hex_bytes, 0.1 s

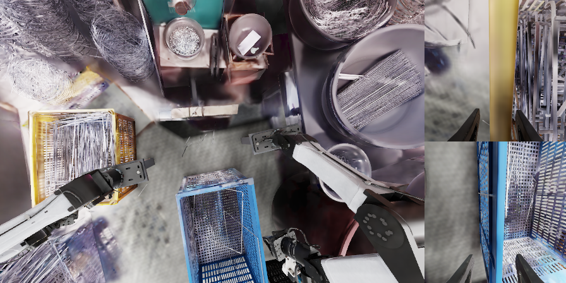R 300 573 -390, -23 94 -24, -95 -27 -15, 49. L -565 740 -290, -22 98 1, -5 -2 100, 42. Camera 554, 10 99 1, 99 -10 0

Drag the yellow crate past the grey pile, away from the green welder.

80080080080080080078F7FD7FE8228008008008A1
